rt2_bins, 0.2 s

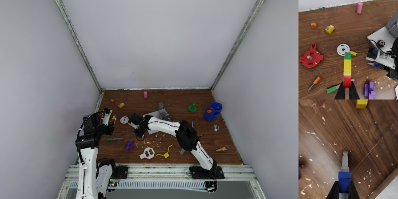R 261 140 43, 17 24 -96, 81 -58 0, 15. L 236 299 239, 72 -20 -67, -26 -96 1, 8. Camera -130 49 910, 64 2 -77, 0 -100 -2

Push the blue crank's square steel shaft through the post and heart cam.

0 128 128 128 128 128 128 249 128 128 128 128 128 128 255
